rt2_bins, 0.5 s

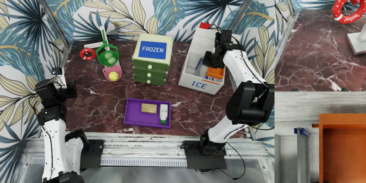R 413 -362 174, 45 -15 -88, -34 -94 -1, 3. L 266 363 210, 87 8 -48, 8 -100 -2, 44. Camera -127 11 844, 48 3 -88, 1 -100 -2

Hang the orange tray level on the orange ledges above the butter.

0 128 128 127 128 129 129 255 128 128 128 128 128 128 125
